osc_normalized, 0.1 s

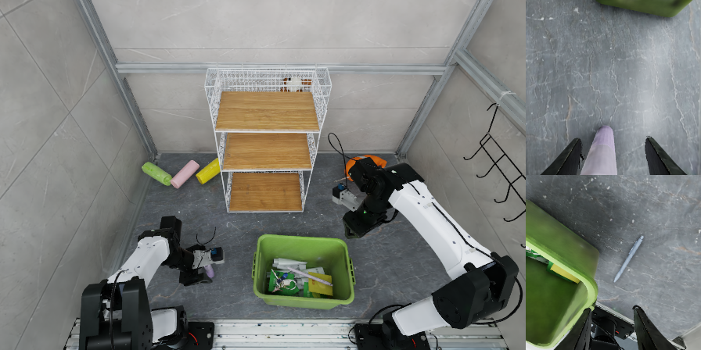R 234 -199 202, -1 11 -99, 53 -84 -10, 38. L 171 235 57, 3 -53 -85, -99 -10 3, 57. Camera -129 59 883, 65 1 -76, 1 -100 0

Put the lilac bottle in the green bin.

[0.037, -0.026, -0.041, -0.017, 0.024, -0.056, 0.11, 0.002, 0.000, 0.000, -0.001, -0.006, 0.004, -0.28]
